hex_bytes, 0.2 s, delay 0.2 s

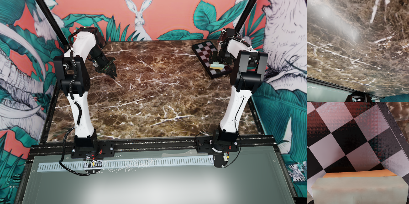R 396 775 681, 14 93 33, 98 -8 -18, 79. L -200 717 530, 42 87 -26, 57 -3 82, 16. Camera 844, 1 88 47, 100 -1 0

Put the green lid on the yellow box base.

7EE7FA82280078A7F6335800800800800800800D53
